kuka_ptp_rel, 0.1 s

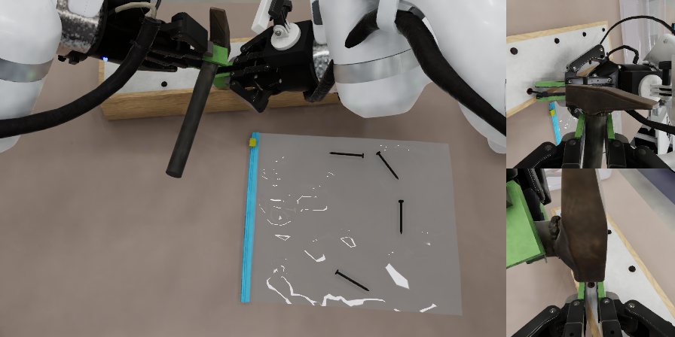R joints 29 19 1 -117 98 142 -125, 555 27 75, 21 84 -50, 97 -24 0, 12. L joints -19 4 -5 -125 -75 134 41, 523 34 159, 11 -82 -57, -19 -58 80, 23. Camera 15 -10 854, 45 -1 -89, -1 -100 0

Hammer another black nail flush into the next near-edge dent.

R: PTP_REL {A1 0.01, A2 -0.42, A3 -0.06, A4 -0.38, A5 -0.17, A6 0.12, A7 0.17}
R: GRIP(17.5)
L: GRIP(0.0)
